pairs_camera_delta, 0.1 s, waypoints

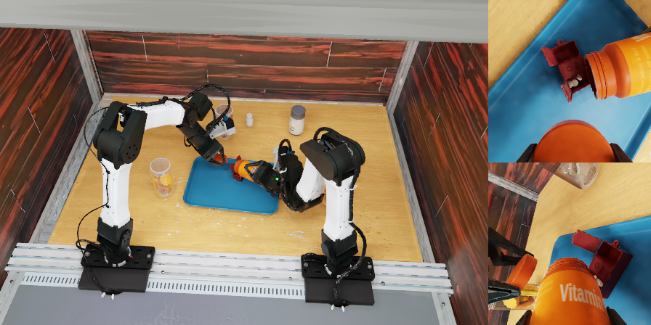R 26 28 1361, -68 -27 68, 52 47 71, 54. L -82 -12 1370, 51 59 63, 48 41 -77, 53. Camera 1093, 1 -68 -73

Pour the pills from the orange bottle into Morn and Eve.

R: position x=+0 y=+4 z=+2 rotation rx=-0.8 ry=+0.0 rz=-0.6 grip=-11 | L: position x=+0 y=+0 z=+0 rotation rx=+0.1 ry=+0.0 rz=+0.0 grip=-10
